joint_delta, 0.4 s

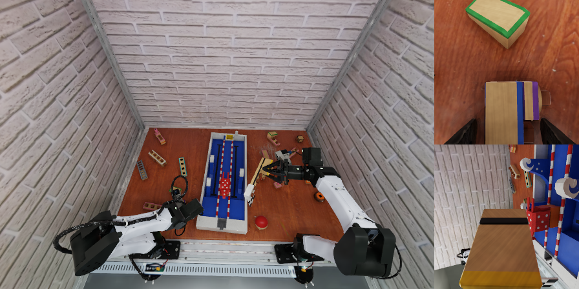R joints -5 71 54 -39 -69 36, 264 -154 245, 21 93 -29, -8 -28 -96, 31. L joints -54 64 20 -35 -29 -70, 164 220 18, 48 16 -86, 32 -95 1, 66. Camera -118 50 890, 63 1 -78, 2 -100 1

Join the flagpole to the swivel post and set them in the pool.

R500500500500500500469 L500502500501500500439
